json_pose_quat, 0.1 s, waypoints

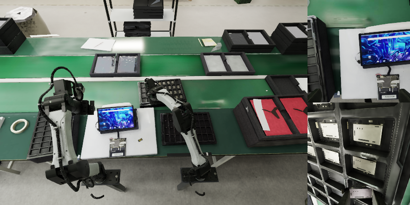R 512 -30 49, 44 3 -89, -89 -8 -45, 28. L 275 332 306, 45 1 -89, 0 -100 -1, 94. Camera -146 -5 990, 55 -2 -83, -3 -100 1
{"right": {"position": [0.512, -0.030, 0.049], "rotation": [0.167, -0.717, 0.658, -0.157], "gripper": 0.028}, "left": {"position": [0.275, 0.332, 0.306], "rotation": [0.007, -0.973, 0.000, -0.231], "gripper": 0.094}}

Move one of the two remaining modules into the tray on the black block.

{"right": {"position": [0.507, -0.032, 0.027], "rotation": [0.143, -0.722, 0.661, -0.144], "gripper": 0.023}, "left": {"position": [0.275, 0.331, 0.307]}}
